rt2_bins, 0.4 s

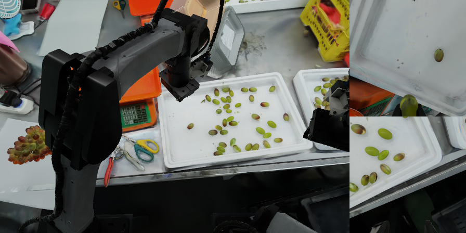R 207 -352 191, 15 -5 -99, -35 -94 -1, 34. L 361 -24 143, -2 1 -100, -79 -62 1, 15. Camera 50 -29 654, 43 3 -90, -1 -100 -4

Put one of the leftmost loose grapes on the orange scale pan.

0 128 128 128 128 128 128 161 134 141 131 128 128 126 216
